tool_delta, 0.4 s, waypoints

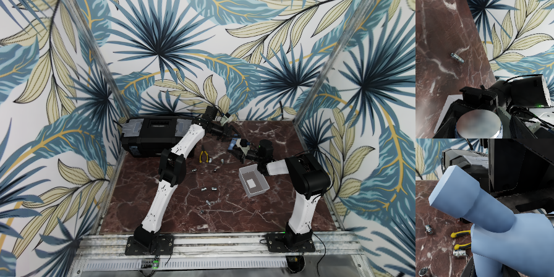R 128 765 515, -90 14 41, 39 -13 91, 21. L 154 707 548, 93 34 -14, 29 -91 -31, 52. Camera 896, 1 79 61, 100 -1 0

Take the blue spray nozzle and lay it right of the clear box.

R501501487499501499489 L494498489503499501501
